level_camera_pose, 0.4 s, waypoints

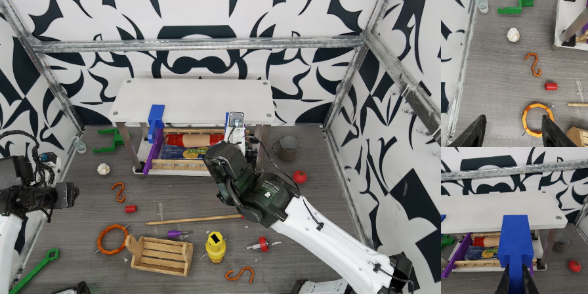R 26 486 422, 2 28 96, 100 5 -4, 12. L -452 663 375, -6 82 57, 100 0 10, 61. Camera 889, 0 77 63, 100 1 0
R507621355502528596600505496012 L387666344494582557600500510061

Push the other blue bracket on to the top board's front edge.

R500629353502529596600499498000 L387666344494582557600500510060
